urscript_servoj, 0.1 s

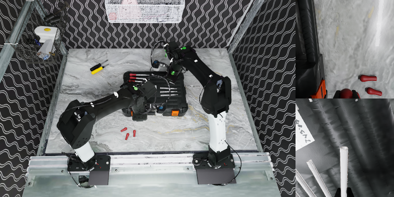R joints 24 126 116 -71 -5 -40, 420 -101 118, 10 16 -98, 90 -43 2, 6. L joints -48 98 73 -58 7 43, 205 46 103, -2 -16 -99, -100 2 2, 10. Camera -148 40 944, 48 -2 -88, -2 -100 2
servoj([0.4143, 2.1994, 2.0262, -1.2362, -0.0956, -0.6992]) # right
rq_move(239) # right
servoj([-0.8310, 1.7076, 1.2656, -1.0191, 0.1272, 0.7437]) # left
rq_move(226) # left

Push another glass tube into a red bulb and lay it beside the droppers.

servoj([0.4260, 2.0731, 1.9129, -1.1514, -0.2140, -0.5002]) # right
rq_move(255) # right
servoj([-0.7504, 1.6815, 1.3268, -1.0031, 0.2324, 0.5670]) # left
rq_move(255) # left
